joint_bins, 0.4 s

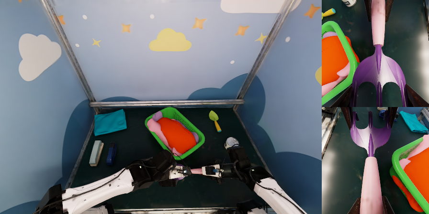R joints 12 50 30 -36 -47 -71, 175 -140 147, 21 80 -56, 95 -2 32, 25. L joints -60 73 53 -29 2 34, 167 -5 169, 28 -58 -76, -94 -1 -34, 69. Camera -74 61 849, 70 -1 -71, -2 -100 -1

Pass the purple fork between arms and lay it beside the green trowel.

128 128 129 128 128 128 0 127 128 128 128 128 128 247
